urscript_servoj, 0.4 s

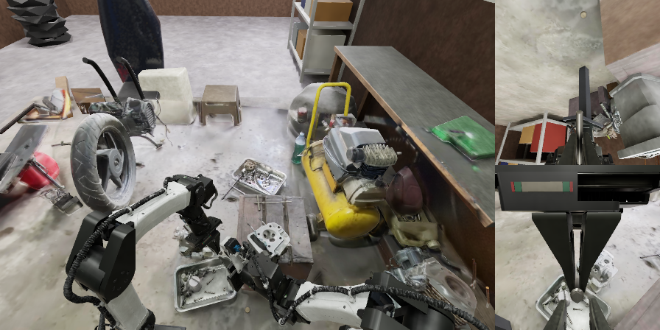R joints 62 83 25 38 6 2, 203 69 433, 54 77 -34, 82 -57 0, 20. L joints -20 98 73 -75 31 -73, 222 98 429, -31 -43 -85, 82 -57 -1, 5. Camera -84 -14 1118, 70 5 -71, 8 -100 1
servoj([1.0785, 1.4483, 0.4341, 0.6631, 0.1056, 0.0429]) # right
rq_move(202) # right
servoj([-0.3494, 1.7048, 1.2732, -1.3036, 0.5337, -1.2710]) # left
rq_move(241) # left

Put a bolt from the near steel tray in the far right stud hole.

servoj([1.0678, 1.4704, 0.4616, 0.6778, 0.0884, 0.0324]) # right
rq_move(200) # right
servoj([-0.3494, 1.7048, 1.2732, -1.3005, 0.5337, -1.2710]) # left
rq_move(255) # left
